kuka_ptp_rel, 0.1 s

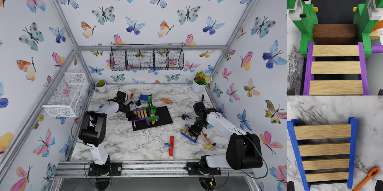R joints 4 81 51 -58 2 -45, 229 -292 65, 4 -2 -100, 76 -65 5, 94. L joints -13 104 67 -31 41 56, 356 114 89, 13 -70 -71, -98 -20 2, 94. Camera -117 68 881, 63 0 -78, -1 -100 0

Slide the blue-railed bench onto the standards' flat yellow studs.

R: GRIP(94.8)
L: GRIP(94.8)
